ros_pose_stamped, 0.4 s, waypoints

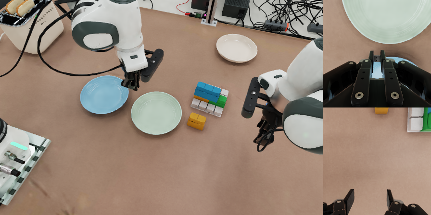R 273 -277 126, 0 0 -100, 99 -12 0, 58. L 345 176 104, 2 1 -100, -99 11 -2, 15. Camera -98 -70 719, 52 17 -84, 31 -95 0
right_pose: {position: {x: 0.2726, y: -0.2767, z: 0.1261}, orientation: {x: 0.750, y: 0.662, z: 0.000, w: 0.001}}
right_gripper: {position: 0.0577}
left_pose: {position: {x: 0.3447, y: 0.1761, z: 0.1044}, orientation: {x: -0.666, y: 0.746, z: -0.002, w: 0.011}}
left_gripper: {position: 0.0147}

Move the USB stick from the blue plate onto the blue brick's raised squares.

right_pose: {position: {x: 0.2747, y: -0.2767, z: 0.1249}, orientation: {x: 0.749, y: 0.663, z: 0.000, w: 0.000}}
right_gripper: {position: 0.0580}
left_pose: {position: {x: 0.3817, y: 0.0930, z: 0.1088}, orientation: {x: -0.673, y: 0.740, z: 0.002, w: 0.004}}
left_gripper: {position: 0.0000}
